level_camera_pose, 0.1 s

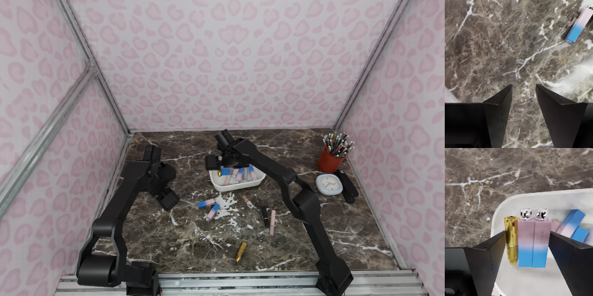R -3 799 561, -30 88 36, 95 22 23, 50. L -234 753 405, 1 97 25, 72 17 -67, 32. Camera 884, 0 77 64, 100 0 0
R499700390470588536595522523050 L441688351501597525572517433032

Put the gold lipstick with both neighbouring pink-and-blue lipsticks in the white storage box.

R499702390470588536595523523014
